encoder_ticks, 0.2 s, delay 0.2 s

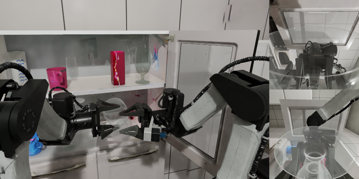R joints 14 85 33 54 -78 -89, 256 -9 240, -3 100 1, -1 -1 100, 61. L joints -12 93 42 50 75 -89, 308 4 240, 4 -100 -1, 1 -1 100, 75. Camera -268 93 528, 92 -25 -31, -26 -97 0
2202,3012,2421,2659,1159,1038,61,1907,3105,2527,2614,2903,1030,75

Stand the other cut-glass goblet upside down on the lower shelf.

2202,3014,2417,2664,1154,1039,60,1907,3105,2527,2614,2903,1030,34
